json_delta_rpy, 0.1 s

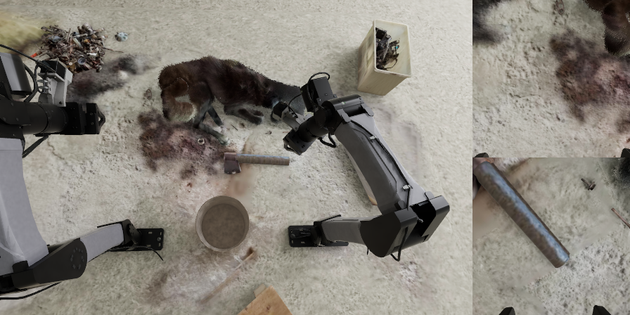R 280 -208 178, 15 17 -97, 72 -69 -1, 55. L 277 352 319, 50 0 -87, 1 -100 0, 92. Camera -8 1 818, 34 -4 -94, -2 -100 4

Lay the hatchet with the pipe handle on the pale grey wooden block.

{"right": {"position": {"x": 0.2, "y": 6.5, "z": -6.2}, "rotation": {"roll": -0.6, "pitch": 0.5, "yaw": 2.2}, "grip": 0.58}}
